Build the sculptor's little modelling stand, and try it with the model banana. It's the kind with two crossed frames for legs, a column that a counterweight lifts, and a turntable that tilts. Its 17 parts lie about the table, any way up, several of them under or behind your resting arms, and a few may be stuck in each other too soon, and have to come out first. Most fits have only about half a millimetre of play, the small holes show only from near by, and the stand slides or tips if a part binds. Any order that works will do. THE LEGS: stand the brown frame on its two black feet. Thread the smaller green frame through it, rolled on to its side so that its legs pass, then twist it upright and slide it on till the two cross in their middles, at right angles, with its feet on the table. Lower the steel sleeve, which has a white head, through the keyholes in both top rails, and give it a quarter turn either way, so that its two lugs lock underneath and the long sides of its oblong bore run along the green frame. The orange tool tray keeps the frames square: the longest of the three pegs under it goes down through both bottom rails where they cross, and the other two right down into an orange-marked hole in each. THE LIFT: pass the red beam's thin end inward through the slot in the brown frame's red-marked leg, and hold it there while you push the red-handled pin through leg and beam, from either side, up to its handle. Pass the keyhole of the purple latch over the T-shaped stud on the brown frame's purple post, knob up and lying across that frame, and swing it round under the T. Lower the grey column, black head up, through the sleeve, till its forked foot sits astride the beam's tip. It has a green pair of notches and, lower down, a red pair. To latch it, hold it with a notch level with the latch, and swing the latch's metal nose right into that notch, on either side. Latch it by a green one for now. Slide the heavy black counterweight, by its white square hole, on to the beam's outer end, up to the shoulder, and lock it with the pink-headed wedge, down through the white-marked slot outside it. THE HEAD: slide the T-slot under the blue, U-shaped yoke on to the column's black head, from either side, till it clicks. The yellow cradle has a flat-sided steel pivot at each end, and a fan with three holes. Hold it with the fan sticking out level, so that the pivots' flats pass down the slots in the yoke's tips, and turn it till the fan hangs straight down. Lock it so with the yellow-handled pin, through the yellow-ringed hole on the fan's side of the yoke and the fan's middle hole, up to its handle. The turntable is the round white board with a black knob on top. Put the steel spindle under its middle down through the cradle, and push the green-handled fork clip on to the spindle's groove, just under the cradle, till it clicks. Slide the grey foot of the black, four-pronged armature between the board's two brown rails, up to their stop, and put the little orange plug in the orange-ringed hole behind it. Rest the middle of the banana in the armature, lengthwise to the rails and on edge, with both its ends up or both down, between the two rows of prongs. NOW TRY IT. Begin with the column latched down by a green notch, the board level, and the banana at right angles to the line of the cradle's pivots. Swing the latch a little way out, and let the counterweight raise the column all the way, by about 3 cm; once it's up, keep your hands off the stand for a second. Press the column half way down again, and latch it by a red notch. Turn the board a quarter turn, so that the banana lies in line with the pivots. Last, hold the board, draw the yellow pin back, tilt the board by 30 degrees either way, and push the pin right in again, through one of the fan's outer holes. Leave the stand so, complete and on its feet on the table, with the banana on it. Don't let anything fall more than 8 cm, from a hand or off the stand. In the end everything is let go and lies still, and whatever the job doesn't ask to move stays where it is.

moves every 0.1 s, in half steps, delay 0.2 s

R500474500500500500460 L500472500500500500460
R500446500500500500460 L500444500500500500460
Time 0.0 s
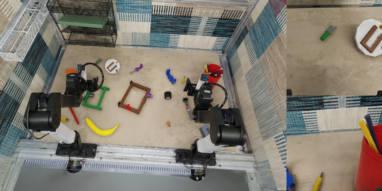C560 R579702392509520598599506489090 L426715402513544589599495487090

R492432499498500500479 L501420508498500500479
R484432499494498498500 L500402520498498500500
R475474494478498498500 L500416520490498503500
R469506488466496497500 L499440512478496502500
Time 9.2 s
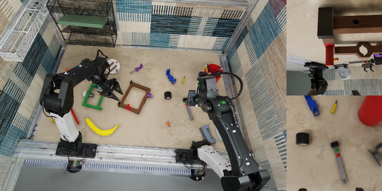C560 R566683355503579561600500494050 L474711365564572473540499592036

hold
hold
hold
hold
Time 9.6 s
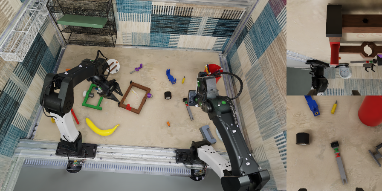C560 R566683355503579561600500494050 L474710363564571471539502592036

L518518495500500498500
L531532487498500494500
L533536485498498494500
L532534493500496494500
L530526504504496494500
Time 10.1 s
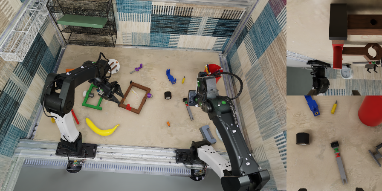C560 R566683355503579561600500494050 L477713361564570469540504591036

L529522508506496494500
L527520506506496494500
L521514506504496494500
L519512507504496496500
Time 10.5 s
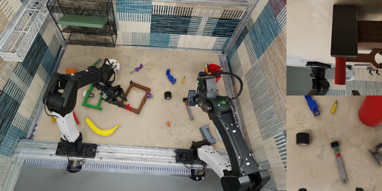C560 R566683355503579561600500494050 L480718359565569468540504592036

L519510507504498496500
L518512503
L516512503
L514512503
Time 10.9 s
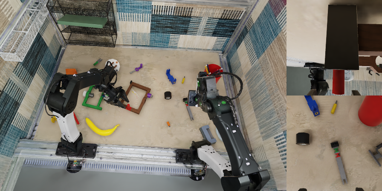C560 R566683355503579561600500494050 L483720358567568469540503592036

L510506505
L507504507
L505502508
L504502506
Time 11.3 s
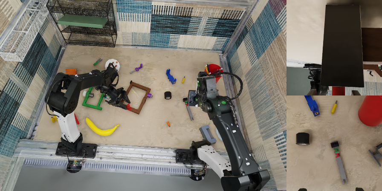C560 R566683355503579561600500494050 L484721358567568469540503592036

L504500506
L502500506
L502500504
hold
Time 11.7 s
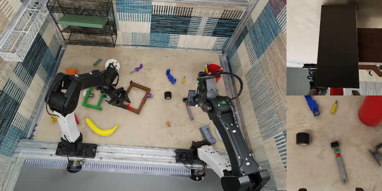C560 R566683355503579561600500494050 L485722358567568469539503592036

hold
L500500500500498500464
L500500500500500500464
L500500500500500500485
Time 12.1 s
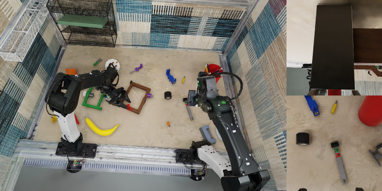C560 R566683355503579561600500494050 L485722358567567470539502592026

L500498500500500500488
L500498500500500500488
L500498500500500500488
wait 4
L500490500
L500482500
L500474500
L500466500
L500458500
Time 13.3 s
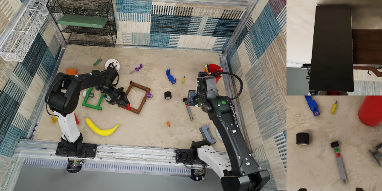C560 R566683355503579561600500494050 L485722358568567470539502592013

L500454500
L500458500
L500466502
L502474502
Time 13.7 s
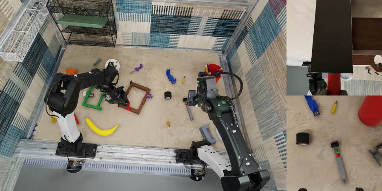C560 R566683355503579561600500494050 L485719358567567469539504592013

L502478502
L502478502
L502478502
L502480504
L502486504
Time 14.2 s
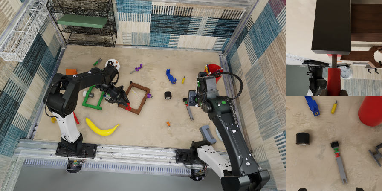C560 R566683355503579561600500494050 L485717358567567469539504592013

L502494504
hold
hold
hold
